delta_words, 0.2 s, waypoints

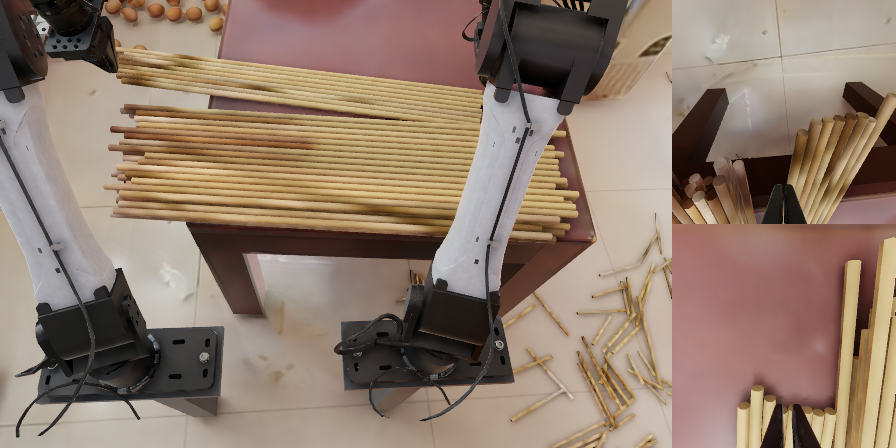R 281 565 534, 26 96 -6, -4 -5 -100, 8. L -326 547 550, 15 98 9, 3 -10 99, 3. Camera 608, 4 89 46, 100 -4 0

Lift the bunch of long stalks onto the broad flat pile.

R left 5 up 30 near 5 tipaway 0 L right 50 up 20 away 10 tipnear 2 cw 2 tipleft 5 open 81
